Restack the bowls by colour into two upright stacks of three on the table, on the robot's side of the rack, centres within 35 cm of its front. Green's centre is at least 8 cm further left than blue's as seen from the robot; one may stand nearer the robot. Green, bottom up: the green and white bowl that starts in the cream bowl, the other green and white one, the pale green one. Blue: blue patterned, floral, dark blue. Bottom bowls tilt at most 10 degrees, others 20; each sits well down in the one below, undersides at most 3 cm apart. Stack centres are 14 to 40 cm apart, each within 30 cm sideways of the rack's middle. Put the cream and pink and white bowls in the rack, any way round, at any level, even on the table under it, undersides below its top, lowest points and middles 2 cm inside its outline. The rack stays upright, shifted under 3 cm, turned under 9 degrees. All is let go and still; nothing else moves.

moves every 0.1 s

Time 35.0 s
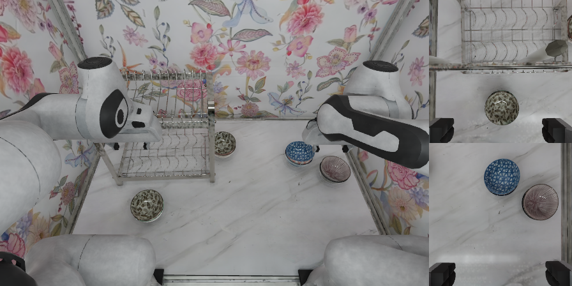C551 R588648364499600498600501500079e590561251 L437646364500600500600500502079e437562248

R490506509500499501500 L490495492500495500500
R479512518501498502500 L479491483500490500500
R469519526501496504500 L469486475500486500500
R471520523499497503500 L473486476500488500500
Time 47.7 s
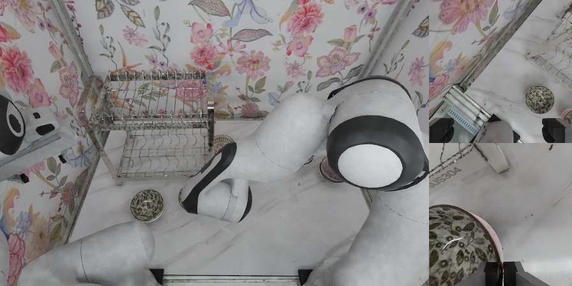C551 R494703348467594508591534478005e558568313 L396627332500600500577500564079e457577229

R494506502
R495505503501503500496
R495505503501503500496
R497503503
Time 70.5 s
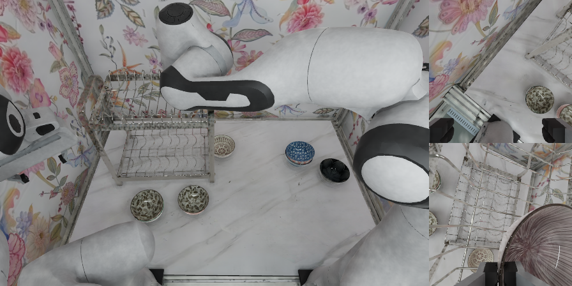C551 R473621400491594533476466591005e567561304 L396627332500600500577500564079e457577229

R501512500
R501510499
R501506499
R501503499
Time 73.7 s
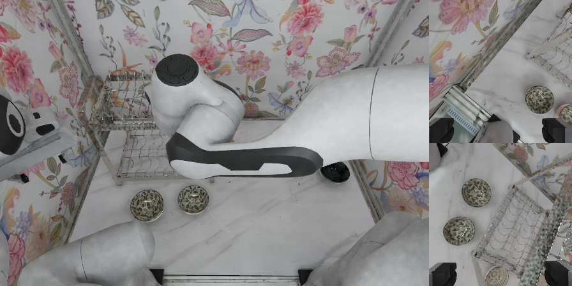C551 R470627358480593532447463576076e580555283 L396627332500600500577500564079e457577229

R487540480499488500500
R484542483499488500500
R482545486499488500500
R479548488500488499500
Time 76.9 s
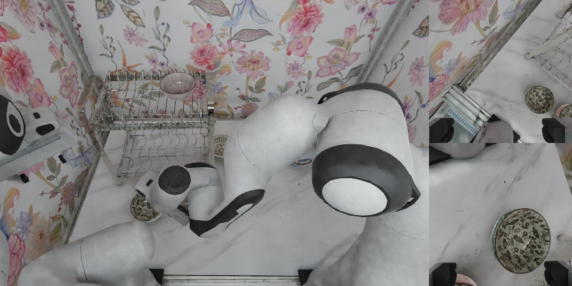C551 R454688337469593521419463545076e551568305 L396627332500600500577500564079e457577229

R493502504
R497499502
R500497500
R502496499
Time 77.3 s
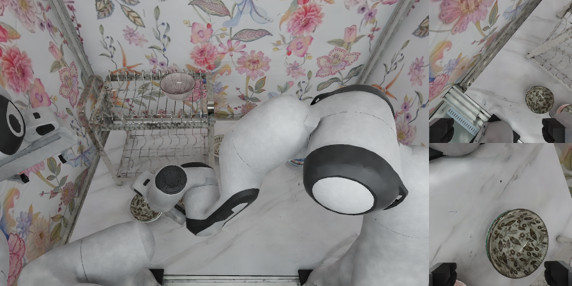C551 R452689338469593522419462545076e549569306 L396627332500600500577500564079e457577229

R503497499
R504497499
R504497500
R504497500
R504497500
R503497500
R503497499
R503498499
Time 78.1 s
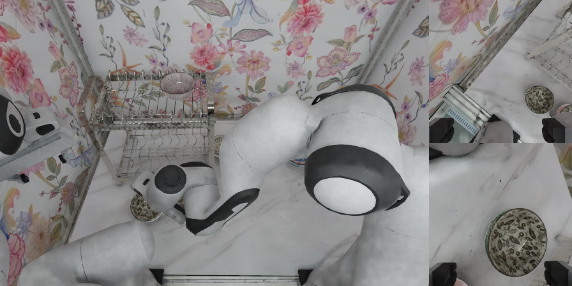C551 R452688338469593522419462545076e550569306 L396627332500600500577500564079e457577229

R503499498
R503500498
R503501498
R502501499
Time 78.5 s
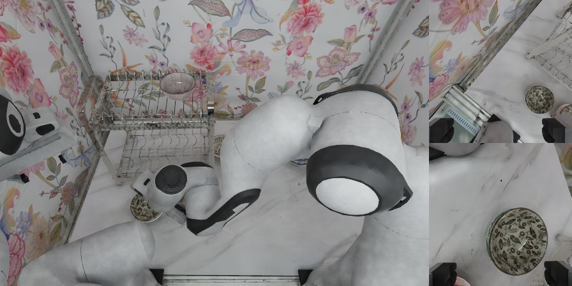C551 R453688337470593522419463545076e550569306 L396627332500600500577500564079e457577229

hold
hold
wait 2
R498511501
R496523502
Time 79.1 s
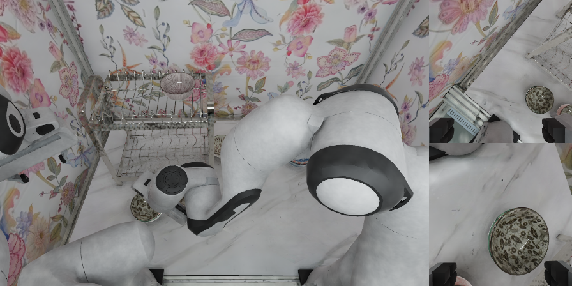C551 R454688338470593523419463545076e550569306 L396627332500600500577500564079e457577229

R494534502
R491544502
R488546503
R484544505
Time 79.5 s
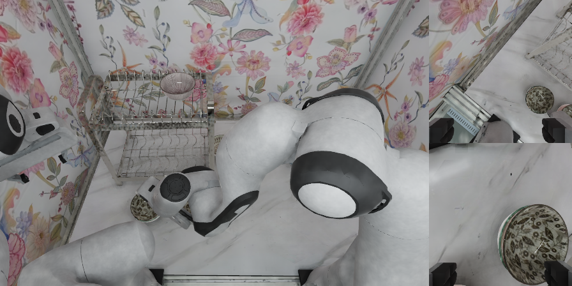C551 R455697337471593523419463546076e545572306 L396627332500600500577500564079e457577229

R482535507
R482527507
R483518506
R485513504
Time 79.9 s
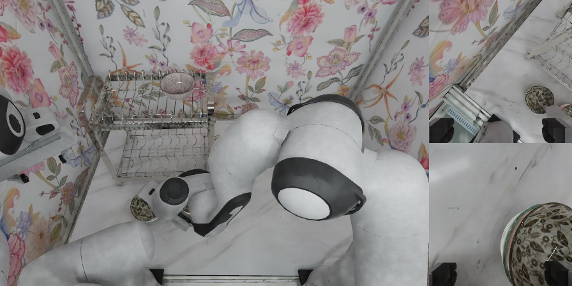C551 R454703338471593522419464546076e541576307 L396627332500600500577500564079e457577229

R487510504
R488509503
R489509503500499502460
R489509503500499502460
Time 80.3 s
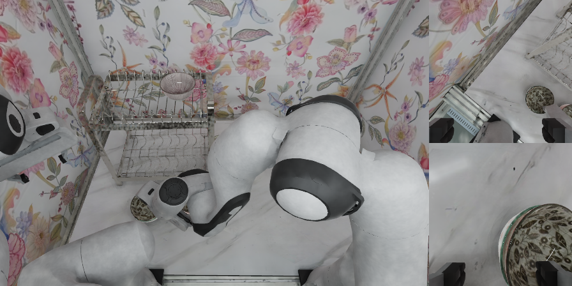C551 R453703338470593522419463546051e540577308 L396627332500600500577500564079e457577229

R490509503500499501460
R493508502500500500460
R495505502500500500482
R498502501
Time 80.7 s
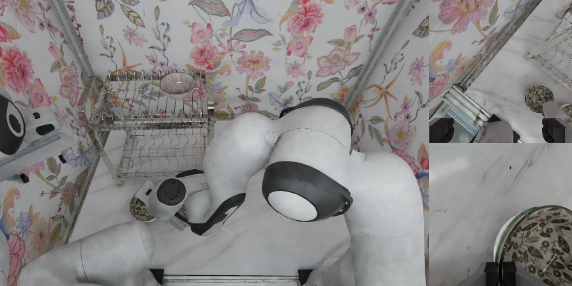C551 R450705339469593522419462545004e538579308 L396627332500600500577500564079e457577229

hold
R502501499
R502485499
R502470499
R507447499499503500496
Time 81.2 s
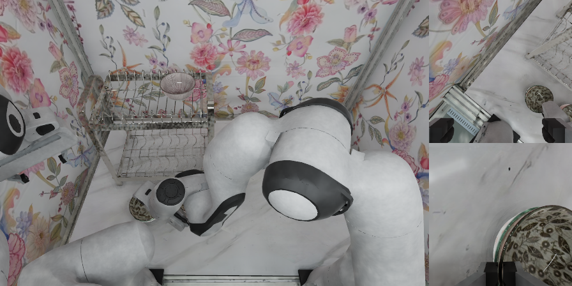C551 R450704339469593522420463546004e539578308 L396627332500600500577500564079e457577229

R513425500499505500496
R532433503499507499496
R551450503500507498496
R566473502499507497496
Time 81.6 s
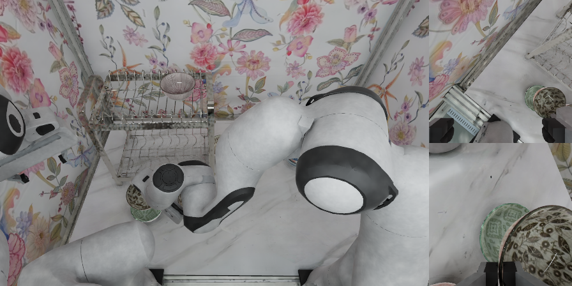C551 R452689341470592523424462552004e548570307 L396627332500600500577500564079e457577229

R558487499498505497496
R556494499498506498496
R554494500498507500496
R555494501498508501496
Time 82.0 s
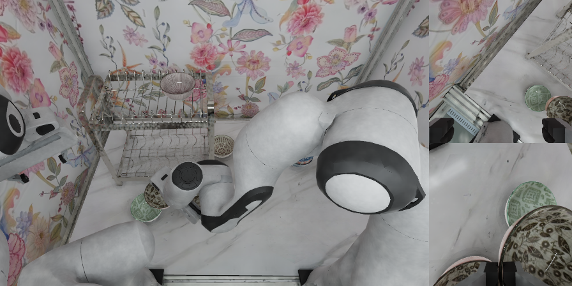C551 R466691342474594523426465558004e554566305 L396627332500600500577500564079e457577229

R549492500499507501496
R546490499500506501496
R540489498500505501496
R536489498500504501496
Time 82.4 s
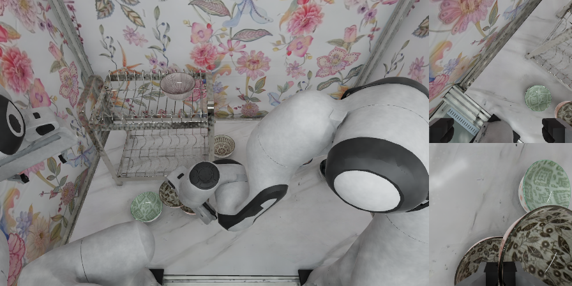C551 R477693343475594523430466563004e558564304 L396627332500600500577500564079e457577229

R532489497500504501496
R529489497500503501496
R526489497
R523489497501502501496
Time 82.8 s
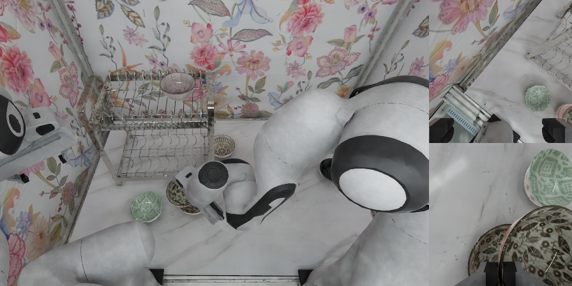C551 R482693344476594523432467565004e560563304 L396627332500600500577500564079e457577229

R522489497
R521489496500502501496
R520488495
R517487494500502501496
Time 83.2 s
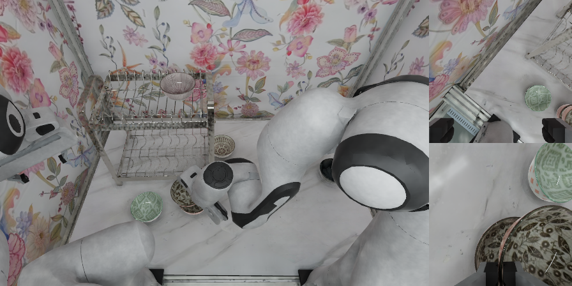C551 R485694344477594523433467566004e560563304 L396627332500600500577500564079e457577229

R515486495
R513486496
R511486496
R511486496
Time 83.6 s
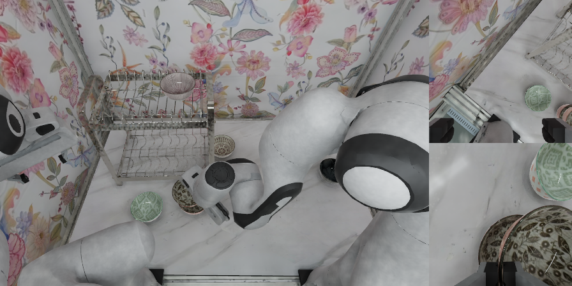C551 R487694344477595523433467567004e562563303 L396627332500600500577500564079e457577229

R510487497
R507488499
R504491500
R501495501
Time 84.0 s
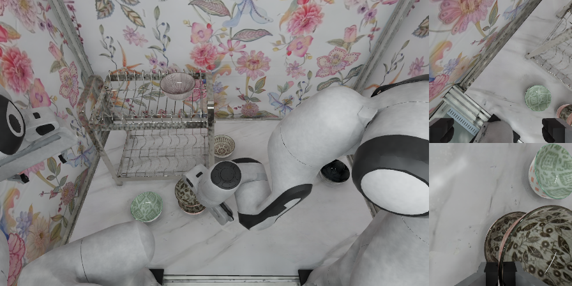C551 R489690343476594524434466567004e565561301 L396627332500600500577500564079e457577229

hold
R497503501
R497504500
R497504501
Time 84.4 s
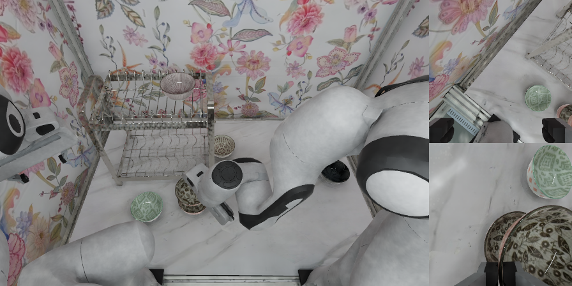C551 R489690343475594524435466568004e566560300 L396627332500600500577500564079e457577229

R497504501
R498504502
R498504502
R498504502
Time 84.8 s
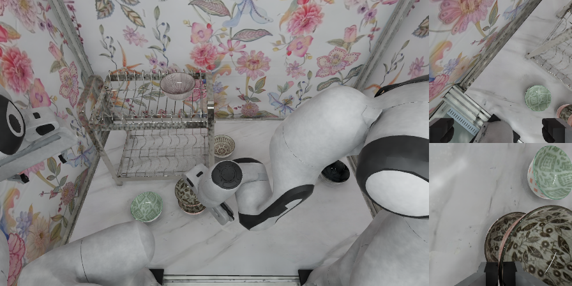C551 R489690343476594524434466567004e566560301 L396627332500600500577500564079e457577229

R498503502
R497502502
R497501502
R497500502
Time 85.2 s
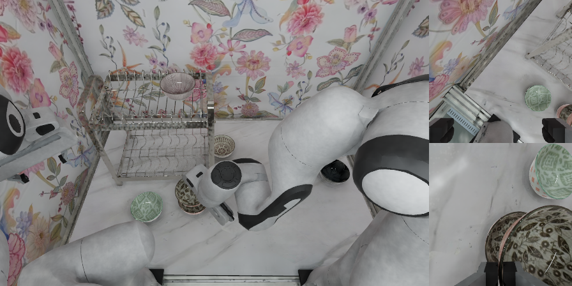C551 R489691343476594523434466567004e565561301 L396627332500600500577500564079e457577229

R498500501
hold
hold
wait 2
R502514500
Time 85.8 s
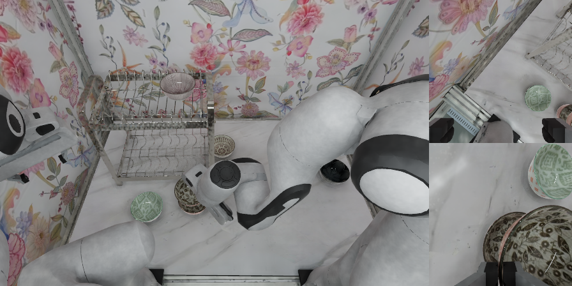C551 R489691343476594524434466567004e564561302 L396627332500600500577500564079e457577229

R504529501499500501496
R504537501497501501496
R500537501497501501496
R496531500
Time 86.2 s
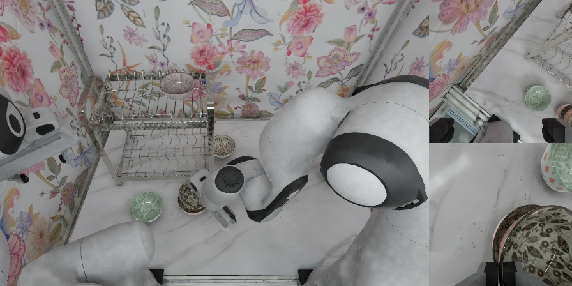C551 R492700344476594523433467567004e558565305 L396627332500600500577500564079e457577229

R493521499
R493512499
R494505499
R497501499
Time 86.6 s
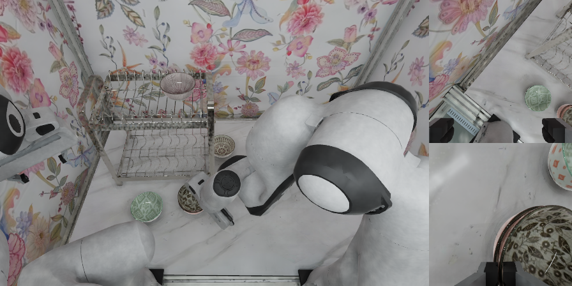C551 R490704344476594523433467567004e551568305 L396627332500600500577500564079e457577229

R499501497
R500501497
R500501497
R500501497
